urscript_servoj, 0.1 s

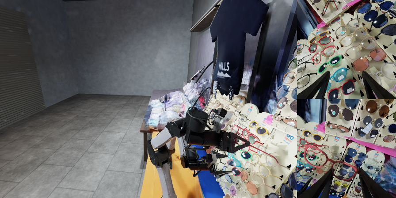R joints -48 66 115 -57 -53 -29, 240 -296 553, 99 8 -8, 11 -92 38, 60. L joints -67 104 54 80 -52 57, 296 -125 308, 93 -20 32, 0 -85 -52, 77. Camera -38 -795 860, -12 95 -30, 99 12 0
servoj([-0.8444, 1.1559, 2.0105, -0.9979, -0.9192, -0.5130]) # right
rq_move(88) # right
servoj([-1.1677, 1.8193, 0.9419, 1.4037, -0.8991, 0.9920]) # left
rq_move(43) # left

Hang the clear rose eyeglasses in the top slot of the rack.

servoj([-1.0126, 1.0789, 1.8106, -0.9206, -1.0618, -0.6150]) # right
rq_move(104) # right
servoj([-1.1488, 1.8766, 1.0307, 1.4316, -0.8141, 1.0202]) # left
rq_move(46) # left
